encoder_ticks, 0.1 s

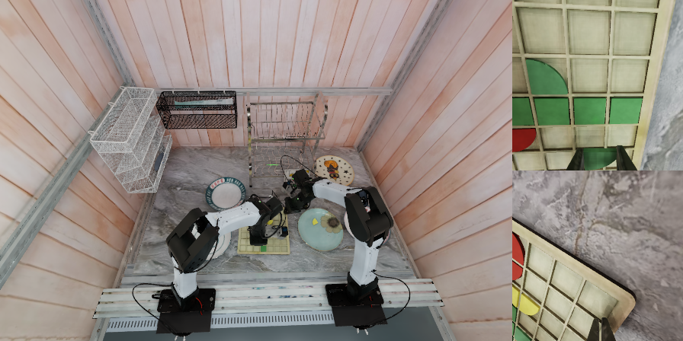R joints 22 113 73 -39 -25 6, 336 -93 19, -2 45 -89, 31 -85 -44, 2. L joints -51 107 73 -57 4 40, 198 39 38, -7 -4 -100, -100 2 7, 23. Camera -107 68 892, 62 -3 -78, -3 -100 1
2295,3338,2876,1607,1763,2114,2,1472,3260,2876,1405,2096,2503,23

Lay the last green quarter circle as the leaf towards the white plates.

2299,3361,2865,1591,1810,2118,1,1473,3268,2878,1427,2091,2545,12
